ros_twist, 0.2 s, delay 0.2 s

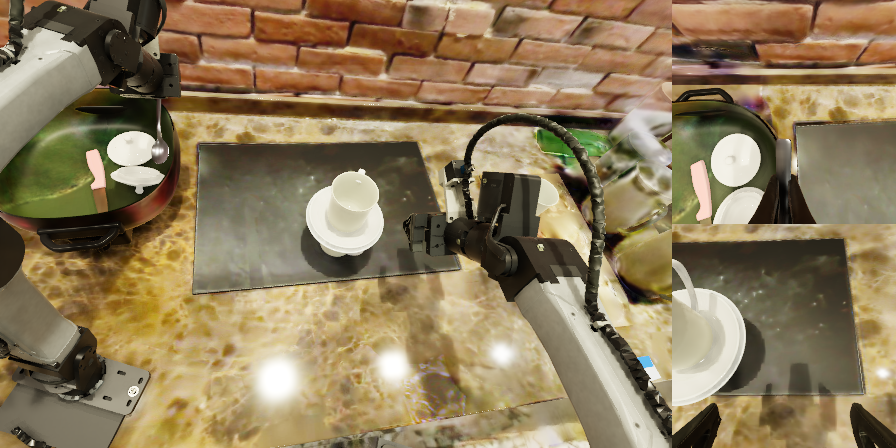R 377 -181 207, 59 26 -76, 40 -91 0, 93. L 457 362 250, 61 25 -75, 38 -93 0, 8. Camera 2 -4 710, 53 -2 -85, 25 -95 18

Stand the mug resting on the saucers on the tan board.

right_twist: {linear: {x: -0.042, y: 0.056, z: 0.007}, angular: {x: 0.01, y: 0.04, z: 0.11}}
right_gripper: {position: 0.093}
left_twist: {linear: {x: -0.049, y: 0.109, z: -0.075}, angular: {x: -0.08, y: 0.20, z: 0.16}}
left_gripper: {position: 0.000}
